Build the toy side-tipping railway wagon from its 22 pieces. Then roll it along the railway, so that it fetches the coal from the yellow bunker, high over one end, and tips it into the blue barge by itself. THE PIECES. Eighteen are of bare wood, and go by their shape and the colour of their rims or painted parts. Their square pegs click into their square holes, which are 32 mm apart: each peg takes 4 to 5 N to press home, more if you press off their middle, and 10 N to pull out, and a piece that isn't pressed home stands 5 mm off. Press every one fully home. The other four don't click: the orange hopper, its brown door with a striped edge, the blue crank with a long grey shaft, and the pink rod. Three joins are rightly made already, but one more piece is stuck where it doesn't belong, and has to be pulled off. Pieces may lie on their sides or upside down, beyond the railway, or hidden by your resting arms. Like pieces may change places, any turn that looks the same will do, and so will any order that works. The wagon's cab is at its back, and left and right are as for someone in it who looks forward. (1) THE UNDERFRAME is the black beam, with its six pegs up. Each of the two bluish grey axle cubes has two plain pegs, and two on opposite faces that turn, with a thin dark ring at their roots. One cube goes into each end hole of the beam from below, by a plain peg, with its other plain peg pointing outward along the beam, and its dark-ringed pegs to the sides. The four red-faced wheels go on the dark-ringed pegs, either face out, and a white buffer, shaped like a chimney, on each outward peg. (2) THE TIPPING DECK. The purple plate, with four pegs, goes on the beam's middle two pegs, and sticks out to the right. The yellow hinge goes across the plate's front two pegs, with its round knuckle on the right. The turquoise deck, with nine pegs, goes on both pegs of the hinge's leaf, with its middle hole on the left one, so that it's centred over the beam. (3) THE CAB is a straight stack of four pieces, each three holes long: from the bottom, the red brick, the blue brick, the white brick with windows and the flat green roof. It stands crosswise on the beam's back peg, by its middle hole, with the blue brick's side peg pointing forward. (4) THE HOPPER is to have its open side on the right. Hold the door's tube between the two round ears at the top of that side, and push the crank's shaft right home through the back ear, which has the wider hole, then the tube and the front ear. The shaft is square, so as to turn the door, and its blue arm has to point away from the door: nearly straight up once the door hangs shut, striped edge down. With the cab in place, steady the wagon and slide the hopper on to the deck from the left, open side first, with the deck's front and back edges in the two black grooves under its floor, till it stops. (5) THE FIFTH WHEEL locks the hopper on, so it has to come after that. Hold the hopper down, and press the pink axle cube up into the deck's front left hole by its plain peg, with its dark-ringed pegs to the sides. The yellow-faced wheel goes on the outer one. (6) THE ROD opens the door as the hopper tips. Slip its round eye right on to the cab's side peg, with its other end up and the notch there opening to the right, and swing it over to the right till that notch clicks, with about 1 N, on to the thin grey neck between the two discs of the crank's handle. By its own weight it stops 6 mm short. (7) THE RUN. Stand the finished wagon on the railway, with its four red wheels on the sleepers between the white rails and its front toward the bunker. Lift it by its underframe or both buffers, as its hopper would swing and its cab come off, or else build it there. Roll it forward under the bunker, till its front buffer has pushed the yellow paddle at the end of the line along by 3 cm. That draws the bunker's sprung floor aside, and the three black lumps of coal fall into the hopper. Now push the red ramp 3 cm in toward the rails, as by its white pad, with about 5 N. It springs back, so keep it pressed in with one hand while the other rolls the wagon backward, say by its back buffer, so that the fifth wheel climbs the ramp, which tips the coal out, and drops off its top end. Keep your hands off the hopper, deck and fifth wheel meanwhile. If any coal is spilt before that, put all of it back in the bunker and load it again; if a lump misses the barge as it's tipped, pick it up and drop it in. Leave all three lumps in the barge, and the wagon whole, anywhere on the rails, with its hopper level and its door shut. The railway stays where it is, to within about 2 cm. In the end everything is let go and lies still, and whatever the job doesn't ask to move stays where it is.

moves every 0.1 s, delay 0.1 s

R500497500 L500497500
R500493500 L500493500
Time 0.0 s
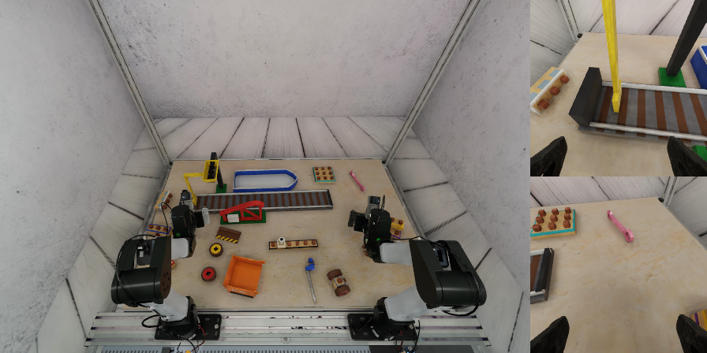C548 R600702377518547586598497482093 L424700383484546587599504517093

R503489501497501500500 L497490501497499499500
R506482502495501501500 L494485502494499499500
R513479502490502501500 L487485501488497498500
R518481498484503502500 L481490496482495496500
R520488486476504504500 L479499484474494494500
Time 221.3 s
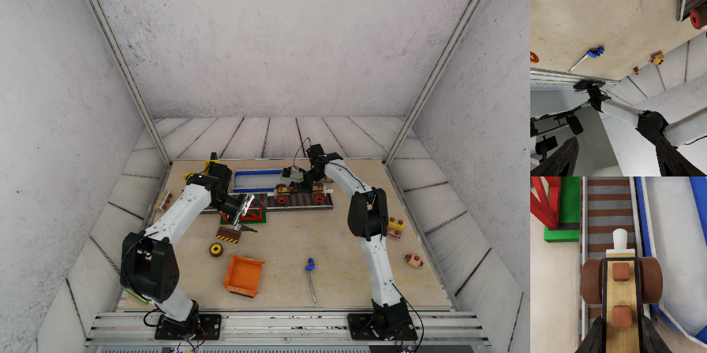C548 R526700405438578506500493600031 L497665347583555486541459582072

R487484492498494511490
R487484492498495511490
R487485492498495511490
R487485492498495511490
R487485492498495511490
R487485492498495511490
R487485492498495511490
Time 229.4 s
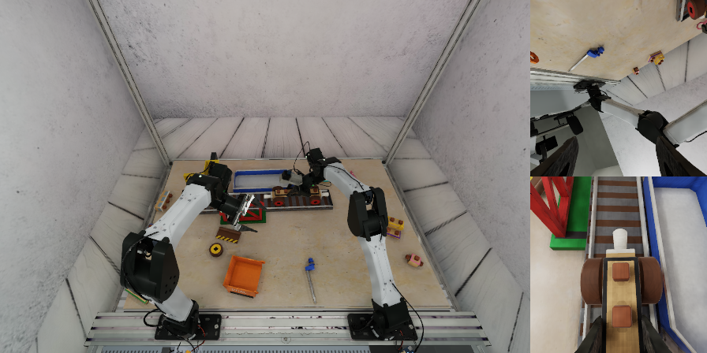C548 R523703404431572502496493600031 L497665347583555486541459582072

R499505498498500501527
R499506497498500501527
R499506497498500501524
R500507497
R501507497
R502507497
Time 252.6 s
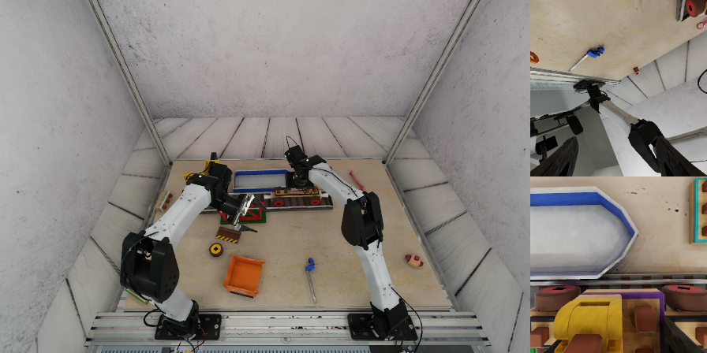C548 R533697409497590543600501505063 L497665347583555486541459582072

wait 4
R498503499
R496504499
R496506499
R498508500
R499508501
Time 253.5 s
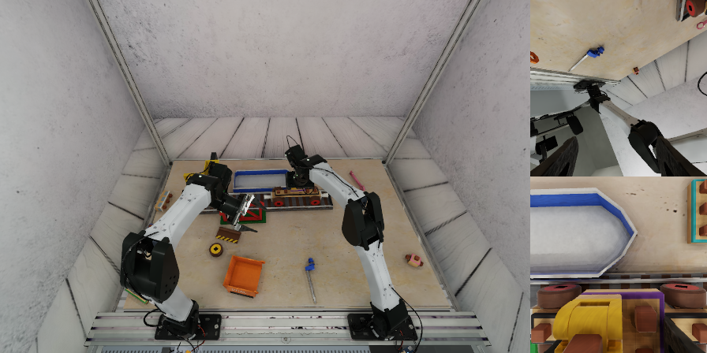C548 R534697409497591542600500505063 L497665347583555486541459582072

R498505502
R497503503
R498503502
R498503502
R498503502
R498503502
R498503502
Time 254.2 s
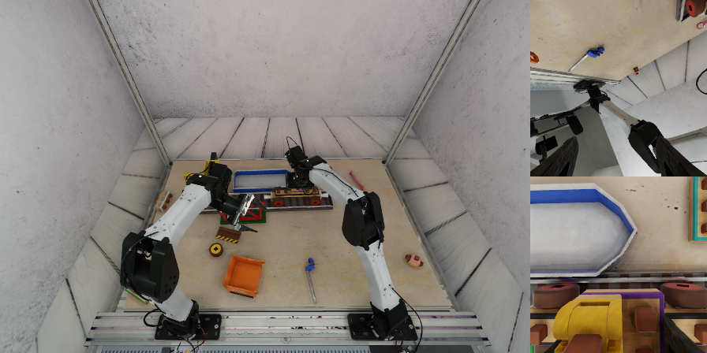C548 R534698408497591542600500505063 L497665347583555486541459582072

R498503502
R499503501
R498503501
R498503501
R499503501
R499503501
R499503501
R499503501
R499503501
R499503501
R499503501
R499503501
R499503500
R499503500
R499503500
R499503500
R499503500
R498506498498500499490
R497508496497499499490
R496510494496499499490
R496511494496499499490
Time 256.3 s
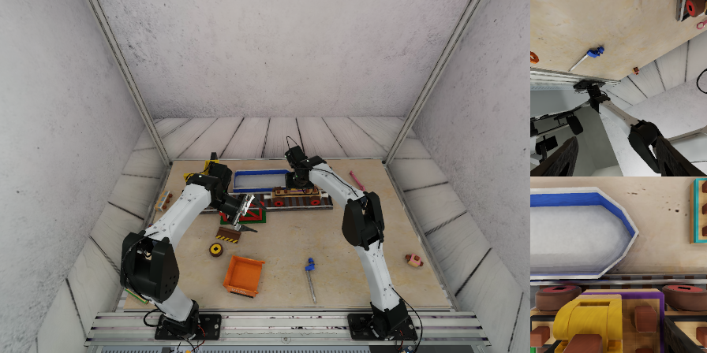C548 R533697409497590543600501506063 L497665347583555486541459582072

R496513493495499499490
R496516492494499500490
R496516492494499500490
R496516493494499500490
R497516493494499500490
R497516493494499499490
R497516493494499499490
R497516493494499499490
R497516493494499499490
R497516493494499499490
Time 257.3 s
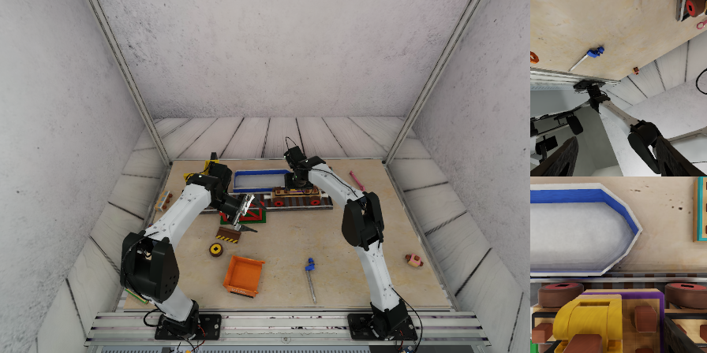C548 R532698408497590542600501506063 L497665347583555486541459582072

R498516493495499499490
R499515493495500499490
R499515494495500499490
R499515494495500499490
R499515494495500499490
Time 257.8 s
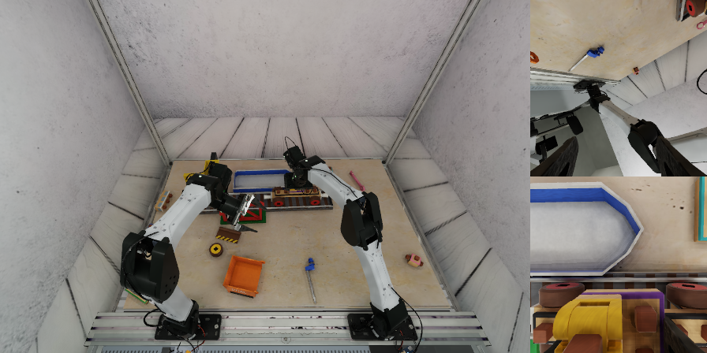C548 R532698408497591542600501506063 L497665347583555486541459582072

R500515493496500499490
R500515493496500499490
R500515494496500499490
R501506497498500499490
R502497501501501499490
R504497502
R507498504
R506498504
R506498504
R505498503
R505498503
R505498503
R505498503
R505498503
R504498503
R503498502
R503498502
R503498502
R503498502
R503498502
R503498502
R503498502
R503498502
R503498502
R502498502
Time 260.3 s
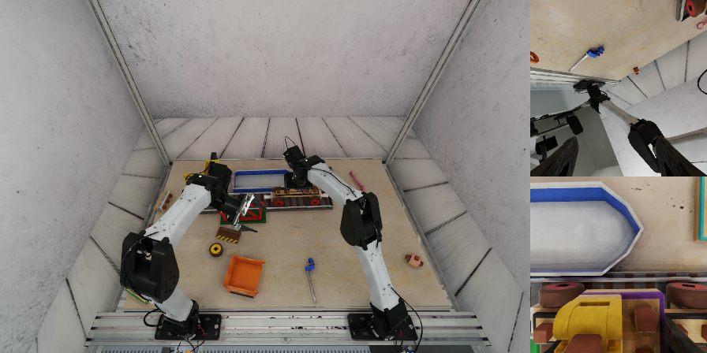C548 R532698408497591541600501506063 L497665347583555486541459582072

R501498502
R501498502
R501498502
R501498502
R501498502
R501498502
R500498502
R500498501
R499497500
R498497500
R500497501
R502497503501501500490
R502497503
R502497503
R501498502
R500498501
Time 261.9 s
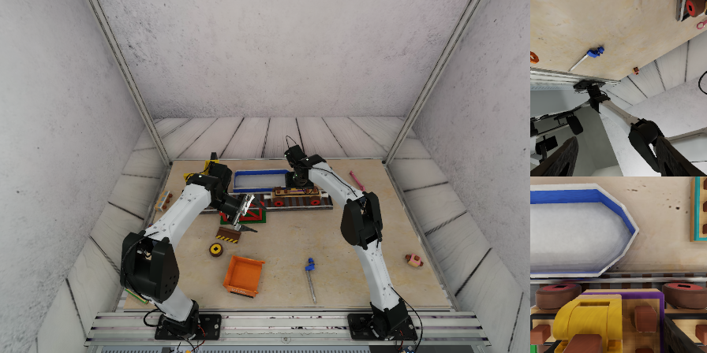C548 R533697409497591541600501505063 L497665347583555486541459582072

R499498501
R499498501
R499498501
R499498501
R499498501
R499498501
R499498501
R499498501
R499498501
R499498501
R499498501
R499498501
R499498501
R499498501
R499498501
R500498502
R500498502
R500498502
R500498501
R500499501
R500499501
R498499501
R496500501502499500490
R496502501
R497504501
R498505500
R498505498
R498503498
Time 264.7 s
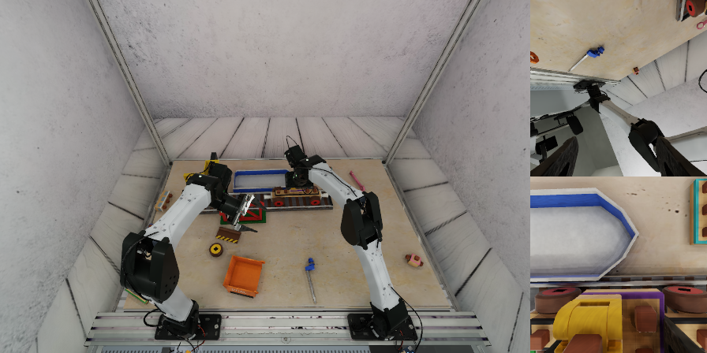C548 R533697410497590543600501505063 L497665347583555486541459582072

R499503497
R499504497
R499504497
R499503497
R499503496
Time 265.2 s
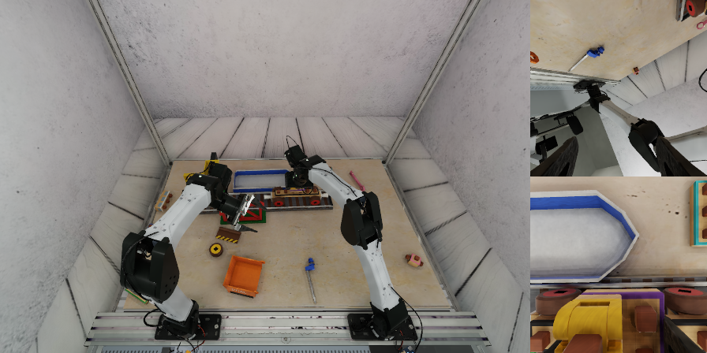C548 R533697410497590543600501505063 L497665347583555486541459582072

R499503496
R499503496
R499503496
R499503496
R499504496
R500504495
R500504495
R500501496
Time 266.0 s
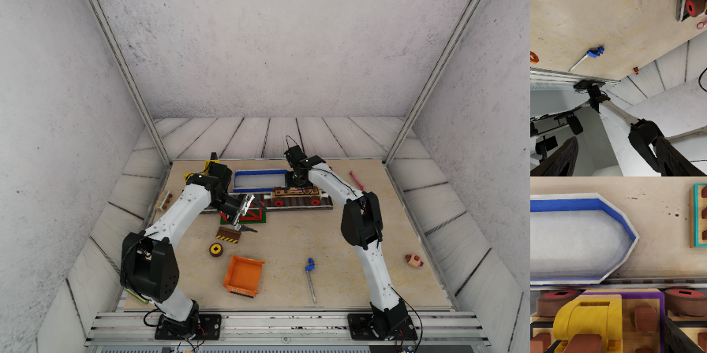C548 R533697410497590544600501505063 L497665347583555486541459582072

R500497498
R500497496
R500497495
R500499496
R499499497
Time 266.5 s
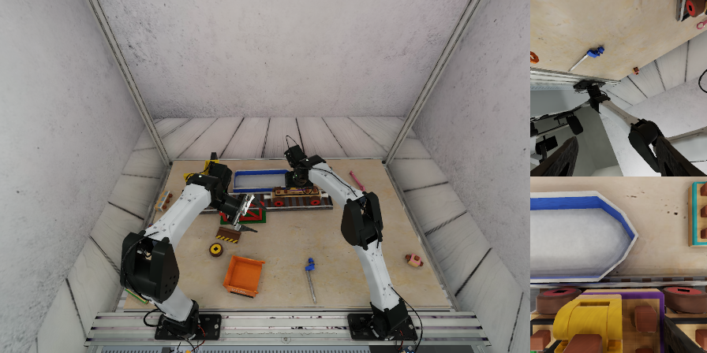C548 R533697410498590544600500505063 L497665347583555486541459582072

R499499497
R499499497
R499499497
R499499497
R499499497
R499498498
R500498498
R500498499
R500498499
R500498499
R500498499
R500498499
R500498499
R500498499
R500498499
R499498499
R499498500
R499498500
R499498500
R499498500
R499498500
R499498500
R499498500
hold
R499500500
R499501500
R499503500
R499503500
hold
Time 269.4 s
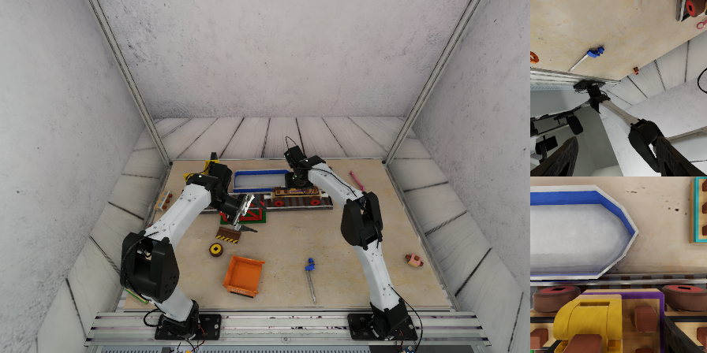C548 R533698409498591542600500505063 L497665347583555486541459582072

hold
R499498500
R499498500
R499497500
R499497500
R499497500
R499498500
R499497500
R499498500
R499498500
R499498500
R499498500
R499497500
R499497500
R499497500
R499498500
R499497500
R499498500
R499498500
R499497500
R499498500
R499497500
R499498500
R500500499
R501503498499500500490
R503514493495500498490
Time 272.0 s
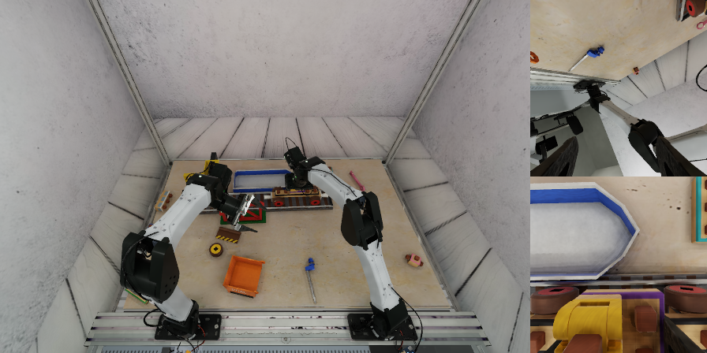C548 R533699409498590543600500505063 L497665347583555486541459582072

R505526487491500497490
R507536482488499495490
R509546477485499494490
R511552472482499493490
R513559468479499492490
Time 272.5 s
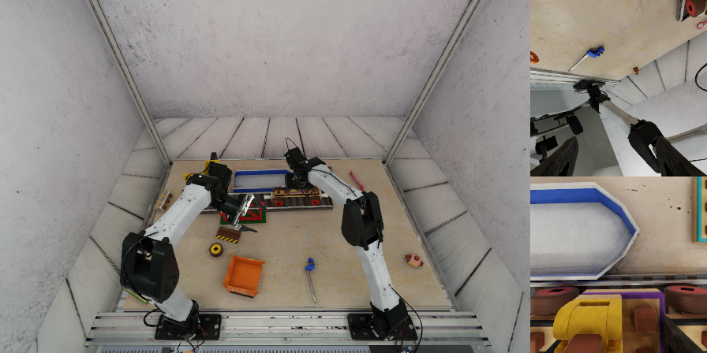C548 R533699409498590543600500505063 L497665347583555486541459582072

R515567464477499490490
R518576458473499489490
R518577455472499489490
R518579452470499489490
R520582448468499488490
R523585444466499486490
R524584446467499486490
R524583448468498485490
R517561464477499489490
R509539480486499494490
R504516492495500497490
R499493505503500500490
R499495504
R500496502
R500497502
R500497502
R500497502
R500497502
R500497502
R500497502
R500497502
R500497502
R500497502
R500497502
R500497502
R500497502
R500497502
R500497502
R500497502
R500497502
R500497502
R500497501
R500497501
R500497501
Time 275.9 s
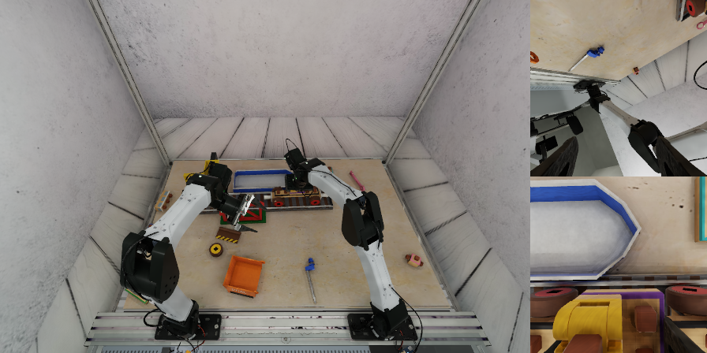C548 R533700409497590543600501505063 L497665347583555486541459582072

R500497501
R500497501
R500497501
R500497502501500500531
R500497501500500500531
R500498501500500500527
hold
R501506497
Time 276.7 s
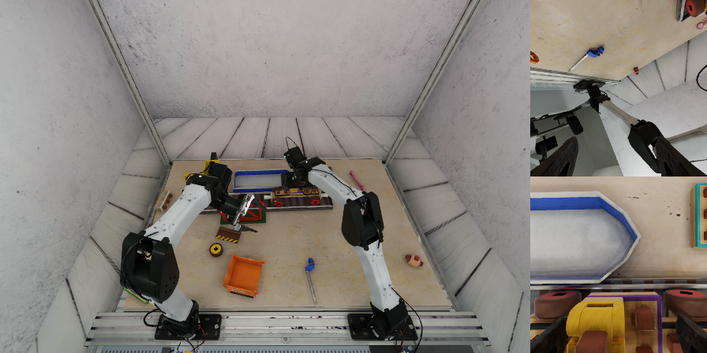C548 R533698410497589545600500506092 L497665347583555486541459582072

R501506496
R501499493
R502492491
R502486488497501500500
R502480486
R503484488
R503492490497501500500
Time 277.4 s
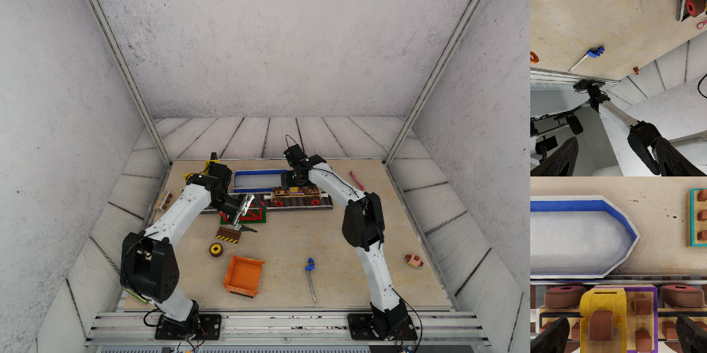C548 R532693409497589546600500507092 L497665347583555486541459582072

R504502492496501500500
R504507493495501500500
R504508494495501500500
R503508494496501500500
R503507495496501500500
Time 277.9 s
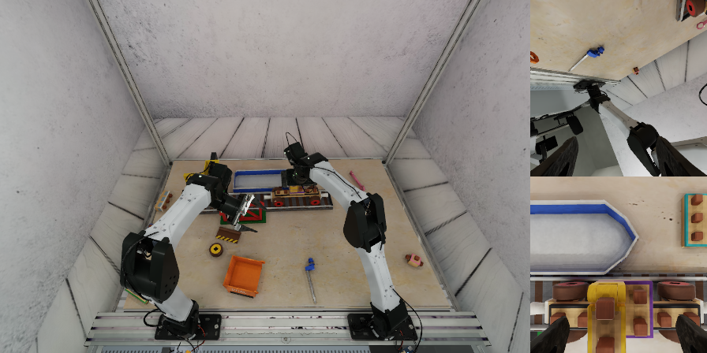C548 R532691408497589546600500507092 L497665347583555486541459582072

R503508495496501500500
R503508495496501500500
R503508495496501500500
R503508495496501500500
R503508495496501500500
R502507495496501501500
R502507496497501501500
R501506497
R500506498
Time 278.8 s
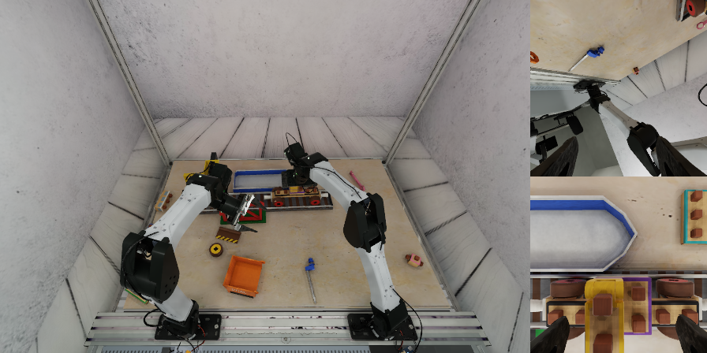C548 R533691407497590545600500507092 L497665347583555486541459582072

R500506498
R500506498
R500506498
R500506498
R499506498
R499506497
R500506498
R500506498
R500506498
R500503497
R500500497
R500492498
R499483498
R503471502501501501500
R507469502501501501500
R520477507501501501500
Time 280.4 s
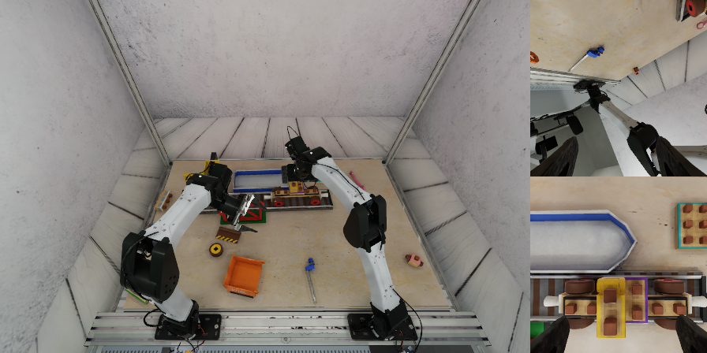C548 R532681408495588547600502507092 L497665347583555486541459582072

R531481513502501501500
R545495526504501501500
R551498535507500501500
R554506542510499501500
R553510547512498500500
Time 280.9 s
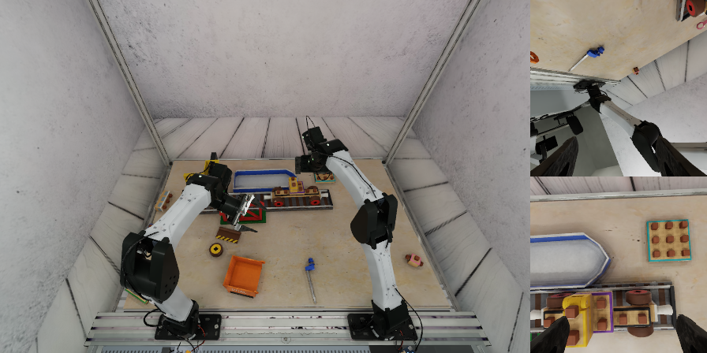C548 R548678415497586550600503501092 L497665347583555486541459582072

R548520546512497500500
R544526546512496499500
R533540541508495499500
R524550538506495499500
R512557532503495499500
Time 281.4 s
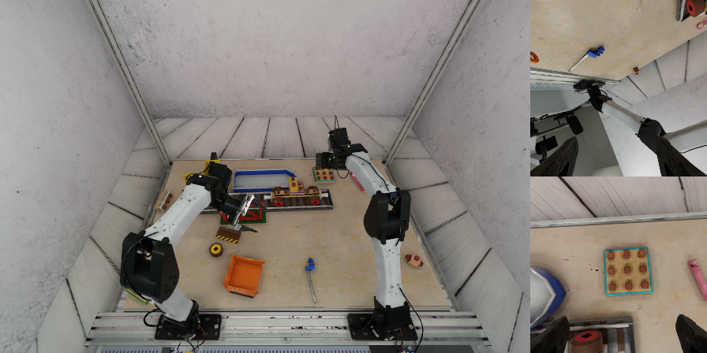C548 R570685429499581559600502499092 L497665347583555486541459582072

R505563525500496499500
R499551518499496499500
R497536514500497500500
R497523511
R497515509
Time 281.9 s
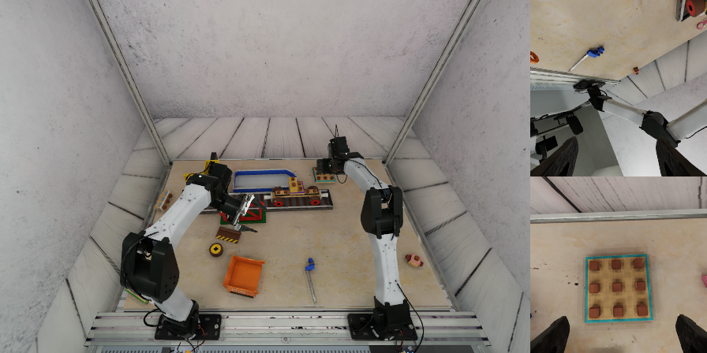C548 R573700435499581559600501501092 L497665347583555486541459582072

R497513508
R498514507
R498514506
R498514506
R497515506
R497515506
R497515506
R498515506
R498515506
R498515506
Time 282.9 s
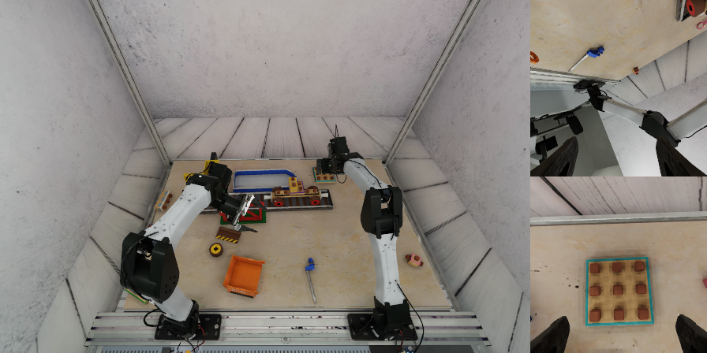C548 R573700436499580560600501501092 L497665347583555486541459582072

R498513504
R499508503
R499501502
R499497502
R499497502
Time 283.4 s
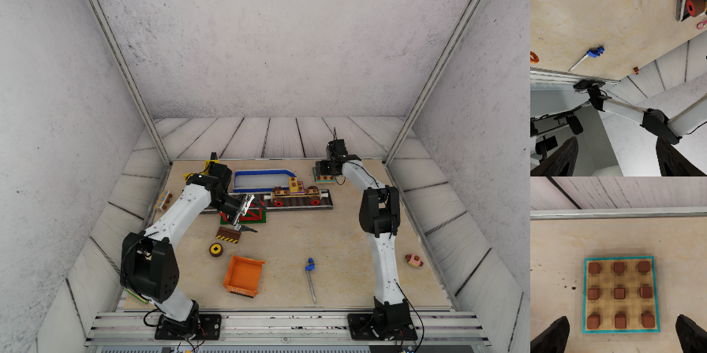C548 R573704437498581559600501502092 L497665347583555486541459582072

R500498501
R500498501
R500498501
R500498501
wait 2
R500498501
R500498501
R500507504
R499514507
R499517508
R499519507
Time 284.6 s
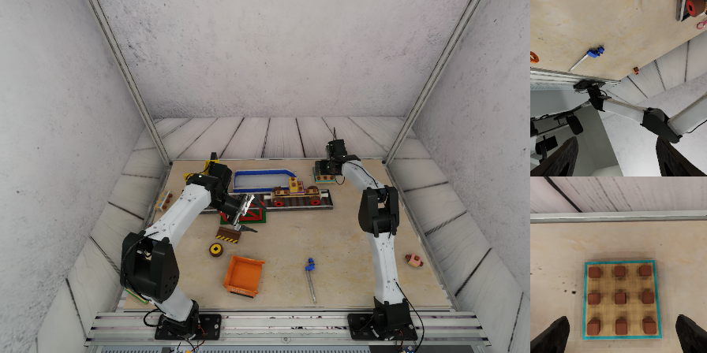C548 R572705438498580560600501503092 L497665347583555486541459582072

R500515506
R500509507
R500506507
R500504505
R500505504
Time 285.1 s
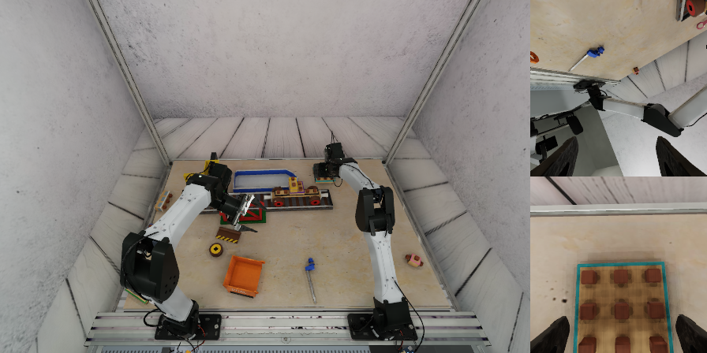C548 R572711440498580559600501503092 L497665347583555486541459582072

R500507504
R500509505
R500507503
R501505501
hold
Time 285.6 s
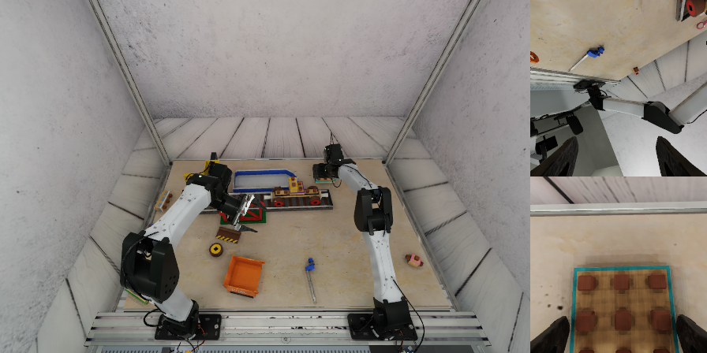C548 R572714442498580560600501503092 L497665347583555486541459582072

hold
hold
hold
R501501500500499500460
R501501500500499500460
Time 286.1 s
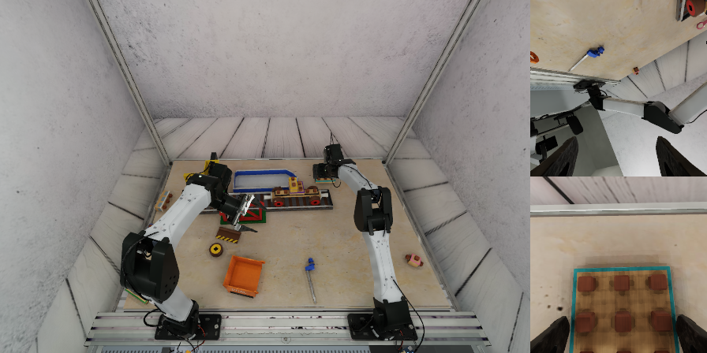C548 R572714442497580560600501503084 L497665347583555486541459582072

R501501500499500500460
R501501500499500500460
R501501500499500500460
R501501499
R501501499
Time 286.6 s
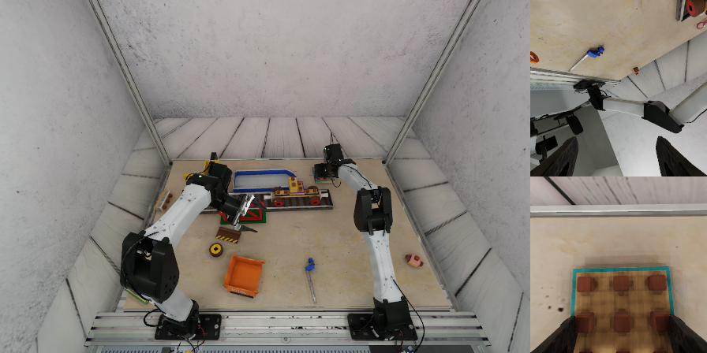C548 R572714442497580560600501504077 L497665347583555486541459582072

R502501499
R502501499
R502501499
R502501499
R502501499
R501501499
R501501499
R501501499
R501501498
R501501498
R501501498
R501501499
R501501498
R501501499
R501501499
R501501499
R501501499
R501501499
R501501499
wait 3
R501498499
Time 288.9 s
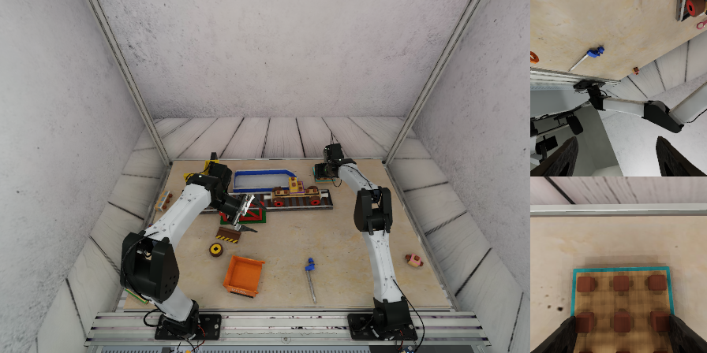C548 R572714442497580559600501504077 L497665347583555486541459582072

R501496499
R501487499
R500479499
R496466498
R492456497503500500490
R483444491504500501490
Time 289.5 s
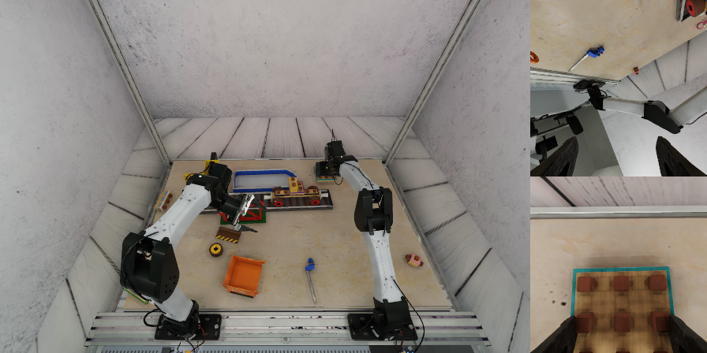C548 R573710441497582558600501504077 L497665347583555486541459582072

R477430485505500501490
R464413477508500502490
R455397474511500502490
R448397467512501503490
R447411460509502502490
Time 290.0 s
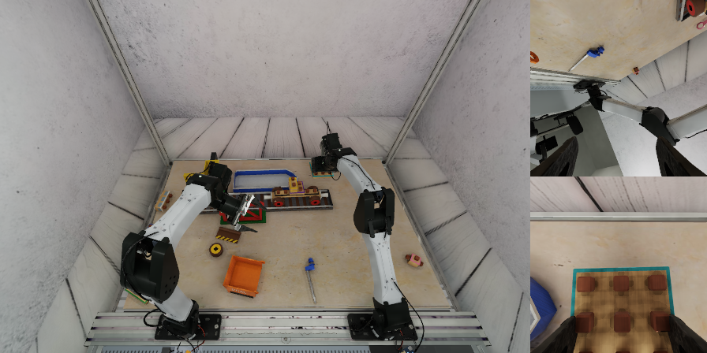C548 R563693435495582558600502506077 L497665347583555486541459582072

R450430453505503502490
R454443448502504501490
R459453445501504501490
R463456444501505500490
R469471450501505500490
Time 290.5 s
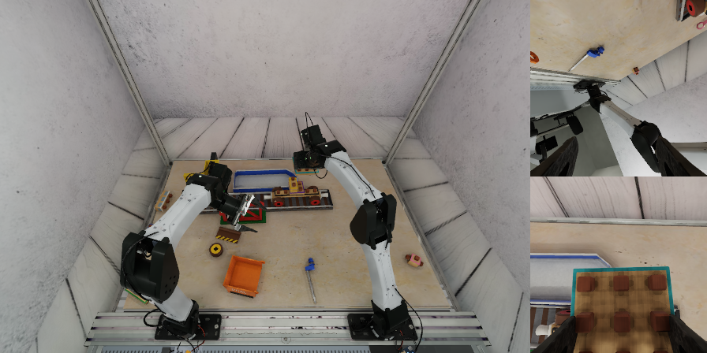C548 R540673418493580560600503509077 L497665347583555486541459582072

R474484458501505499490
R485503470501505499490
R493513481501505499490
R499507492504505500490
R499493500508504502490
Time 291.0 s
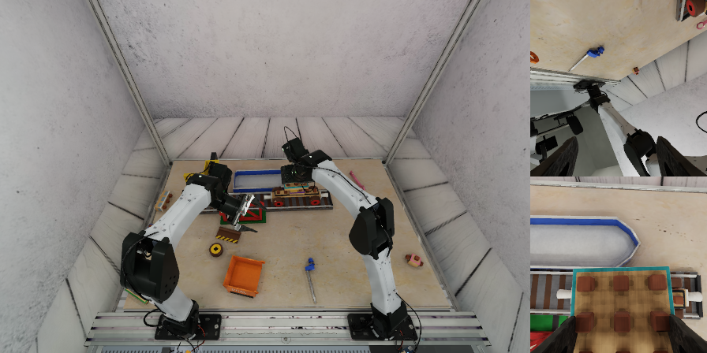C548 R529679403496585553600499509077 L497665347583555486541459582072

R499480503510503503490
R501479501508503503490
R502479500507503503490
R502478499506503502490
R501478499506502502490
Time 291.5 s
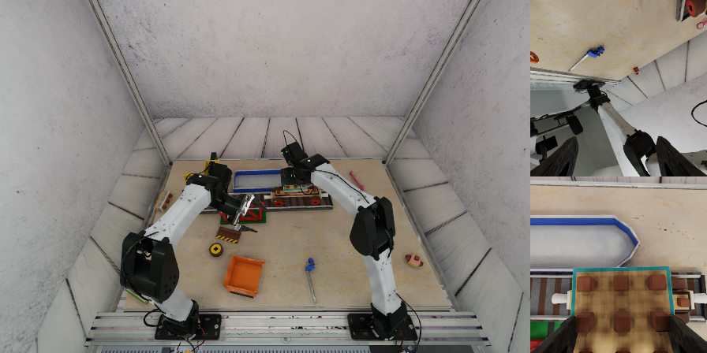C548 R529681404497584555600499507077 L497665347583555486541459582072

R501477499506502502490
R501477499506502502490
R501477499506502502490
R501477499506502502490
R501477499506502502490
R501478499506502502490
R501482499505501502490
R499491500503501501490
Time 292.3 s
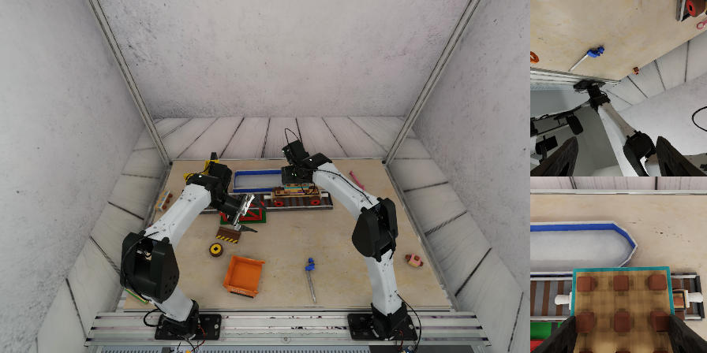C548 R530677404497582558600500505077 L497665347583555486541459582072

R498500500
R498504501
R497504500
R497504500
R497504501
R497504500
R497504500
R497504500
R497504500
R497504500
R497504500
R498504501
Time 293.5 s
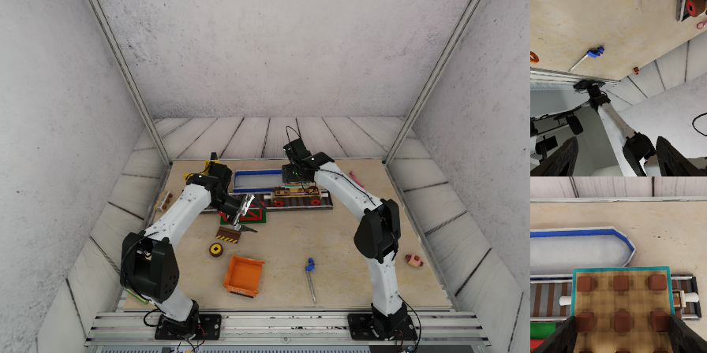C548 R530674404497580559600501504077 L497665347583555486541459582072

R499504501
R500504501
R500504501
R500508501
R500512501
R500513501
R499511501
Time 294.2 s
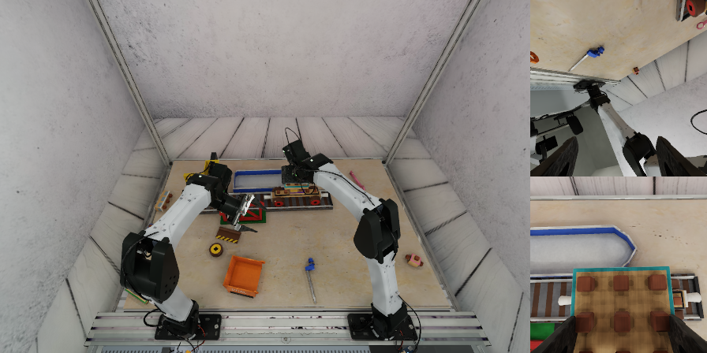C548 R530677403497581559600500504077 L497665347583555486541459582072

R498508502
R498505502
R499504502
R499503502502500501490
R499503501
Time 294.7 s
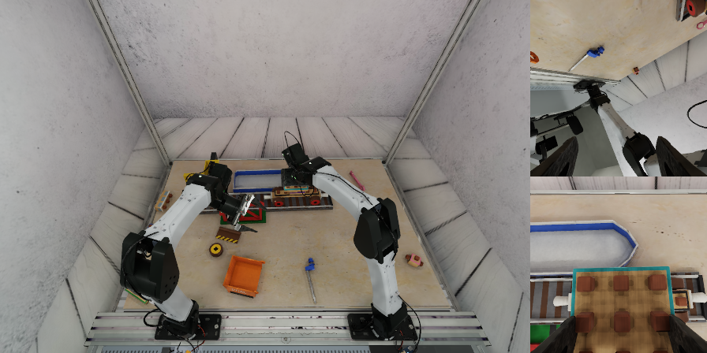C548 R530680403497581559600500504077 L497665347583555486541459582072

hold
R500497500
R500496500
R500495500
R501495500
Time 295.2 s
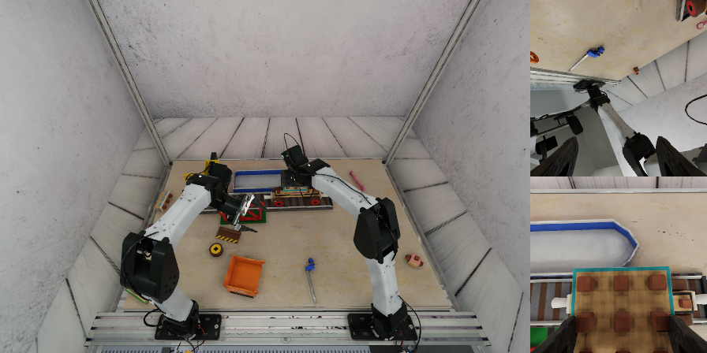C548 R529682404497581559600500504077 L497665347583555486541459582072

R501495500
R501495500
R501495500
R501495500
R500495500
R501495500
R501496500
R500497500
R500498500
R500498500
R500498500
hold
R501498500
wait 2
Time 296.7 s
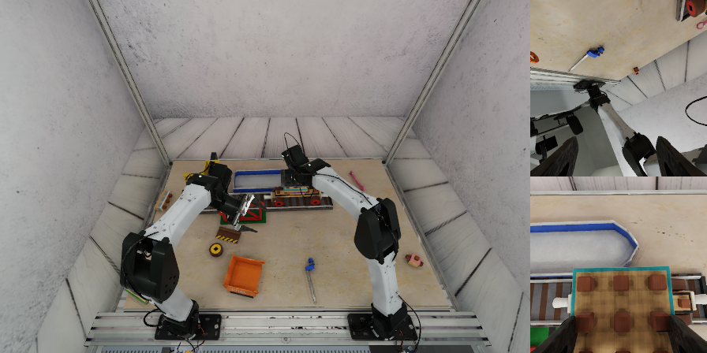C548 R529681404497580560600501504077 L497665347583555486541459582072

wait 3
R501501501
R503502502
R503504502
R501506501
R500504501
